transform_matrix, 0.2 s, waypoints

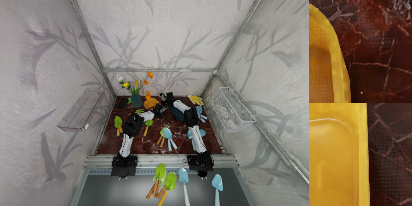R 580 -6 61, 44 62 -66, 71 -68 -17, 30. L 442 -13 58, 54 -42 -73, -74 -65 -17, 32. Camera -128 79 895, 65 -2 -76, -1 -100 1
right matrix: 0.553 0.711 0.435 0.580 0.392 -0.683 0.616 -0.006 0.735 -0.170 -0.656 0.061; gripper: 0.030
left matrix: 0.398 -0.742 0.540 0.442 -0.633 -0.648 -0.424 -0.013 0.664 -0.173 -0.727 0.058; gripper: 0.032

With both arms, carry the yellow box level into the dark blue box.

right matrix: 0.550 0.716 0.429 0.581 0.398 -0.677 0.620 -0.006 0.734 -0.170 -0.657 0.063; gripper: 0.022
left matrix: 0.399 -0.735 0.549 0.445 -0.630 -0.655 -0.419 -0.011 0.667 -0.179 -0.724 0.061; gripper: 0.024
